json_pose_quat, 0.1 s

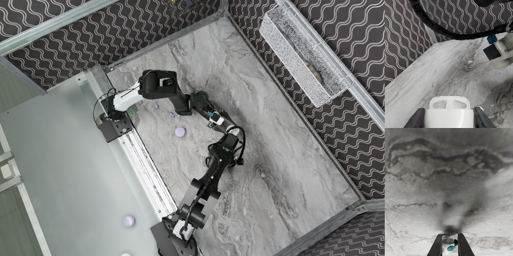R 278 -106 19, -4 15 -99, -54 -84 -11, 15. L 406 -28 83, 37 -93 -5, -89 -34 -29, 49. Camera 84 -261 1238, 15 26 -95, 87 -50 0
{"right": {"position": [0.278, -0.106, 0.019], "rotation": [0.068, -0.957, 0.279, 0.039], "gripper": 0.015}, "left": {"position": [0.406, -0.028, 0.083], "rotation": [0.298, 0.536, -0.490, 0.619], "gripper": 0.049}}

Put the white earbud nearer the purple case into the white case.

{"right": {"position": [0.301, -0.105, 0.059], "rotation": [0.075, -0.939, 0.334, 0.035], "gripper": 0.011}, "left": {"gripper": 0.006}}
